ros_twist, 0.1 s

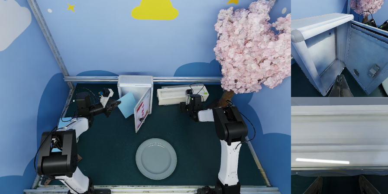R 545 -232 27, 80 8 -59, 10 -99 0, 60. L 416 187 209, 53 -82 -19, -84 -54 1, 1. Camera -125 56 895, 64 -2 -76, -1 -100 1

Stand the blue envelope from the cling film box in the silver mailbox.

right_twist: {linear: {x: -0.085, y: 0.066, z: 0.064}, angular: {x: 0.07, y: -0.01, z: 0.07}}
right_gripper: {position: 0.053}
left_twist: {linear: {x: 0.029, y: -0.046, z: 0.005}, angular: {x: 0.00, y: 0.00, z: 0.00}}
left_gripper: {position: 0.000}
